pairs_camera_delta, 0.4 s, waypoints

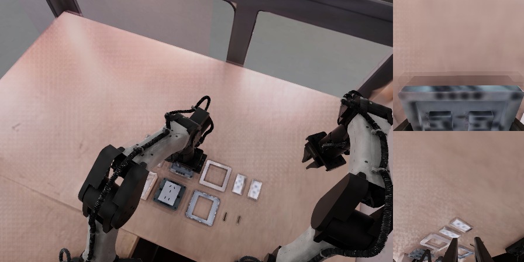R 327 95 762, -22 52 83, 37 83 -42, 18. L -40 110 866, -3 48 88, 93 34 -15, 82. Camera 839, 2 -46 -89

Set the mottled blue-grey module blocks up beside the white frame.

R: position x=+0 y=+1 z=+0 rotation rx=+0.0 ry=+0.2 rz=-0.1 grip=+1 | L: position x=-1 y=+0 z=+4 rotation rx=+0.5 ry=-0.2 rz=-0.9 grip=-13
